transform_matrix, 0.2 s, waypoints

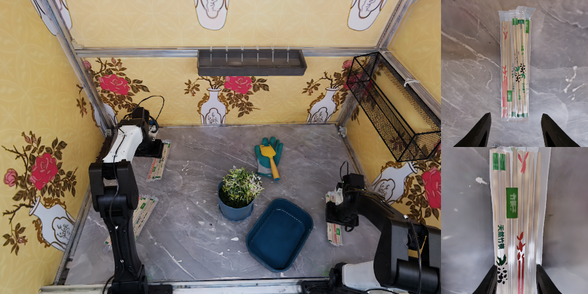R 235 -372 18, 19 -7 -98, -27 -96 2, 39. L 491 318 100, 29 -3 -96, -11 -99 -1, 59. Camera -137 62 882, 65 -2 -76, -3 -100 0
right matrix: 0.944 -0.267 0.194 0.235 -0.258 -0.964 -0.070 -0.372 0.205 0.016 -0.979 0.018; gripper: 0.039
left matrix: 0.950 -0.113 0.292 0.491 -0.110 -0.994 -0.026 0.318 0.293 -0.008 -0.956 0.100; gripper: 0.059

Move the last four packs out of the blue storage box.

right matrix: 0.941 -0.257 0.221 0.240 -0.250 -0.966 -0.060 -0.370 0.229 0.001 -0.973 0.012; gripper: 0.020
left gripper: 0.058
